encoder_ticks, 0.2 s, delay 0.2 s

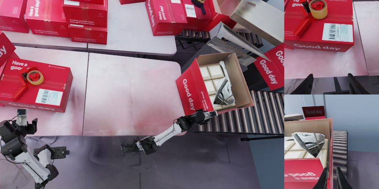R joints -65 85 88 -11 16 4, 161 -757 430, 16 -98 -12, -99 -16 -5, 18. L joints 33 54 85 -85 25 30, 189 351 330, 67 -5 -74, -8 -100 -1, 62. Camera -9 -23 1415, 29 -25 -92, -8 -97 24
1313,3011,3049,1928,2231,2098,18,2429,2668,3017,1079,2328,2393,62

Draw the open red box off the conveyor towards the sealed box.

1294,3080,3103,1955,2215,2095,17,2429,2668,3017,1079,2328,2393,62
